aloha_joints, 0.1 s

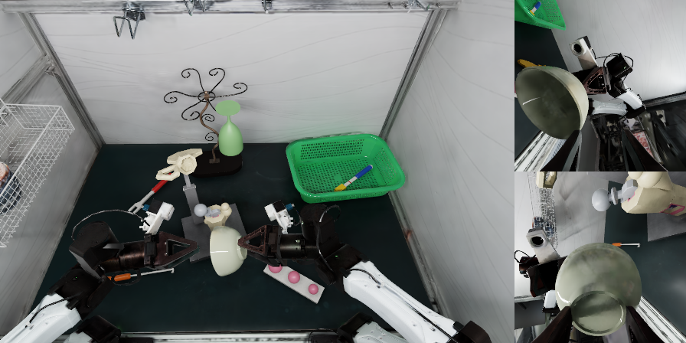R joints 32 56 33 0 -47 65, 185 -43 222, 14 95 -28, 8 -29 -95, 53. L joints -27 40 26 11 54 -70, 154 75 280, 15 -99 -3, -30 -7 95, 44. Camera -140 -65 878, 65 0 -76, -1 -100 0
[-0.479, 0.698, 0.460, 0.187, 0.939, -1.214, 0.48, 0.566, 0.984, 0.576, 0.003, -0.815, 1.135, 0.57]

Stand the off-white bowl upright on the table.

[-0.530, 0.691, 0.444, 0.233, 0.888, -1.150, 0.48, 0.560, 0.972, 0.578, 0.073, -0.868, 1.139, 0.13]
